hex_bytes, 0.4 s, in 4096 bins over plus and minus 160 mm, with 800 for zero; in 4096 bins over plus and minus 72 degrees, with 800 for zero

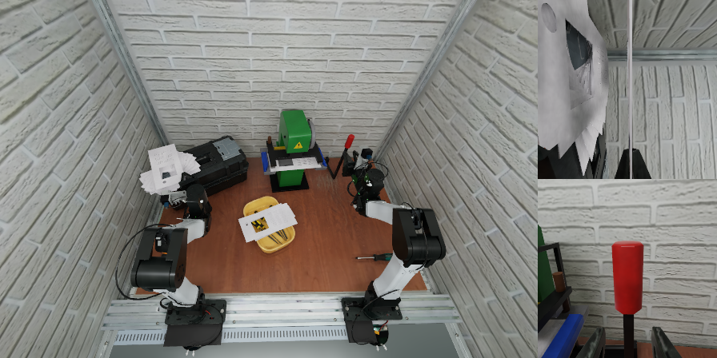R 356 640 640, -14 -11 98, 99 0 14, 35. L -311 670 536, -55 0 84, 0 -100 0, 2. Camera 900, 2 79 62, 100 -3 0

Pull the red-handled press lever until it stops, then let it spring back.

7F97FF7F88008008009C2800800800800800800FFF
